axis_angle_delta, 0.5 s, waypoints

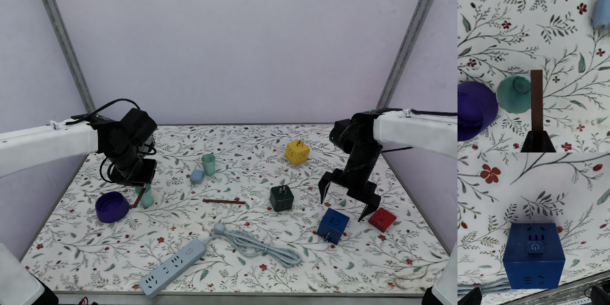R 265 -275 90, -21 14 -97, -58 -82 1, 94. L 322 256 118, 31 -1 -95, -9 -100 -2, 8. Camera -162 1 650, 76 3 -65, 2 -100 -2

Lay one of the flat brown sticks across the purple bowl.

right position: 0.1 0.0 0.0; rotation: 0.74 0.26 -0.62 0.2
left position: -0.4 8.0 3.0; rotation: -0.05 -0.03 -1.00 18.2; gripper: 0.0
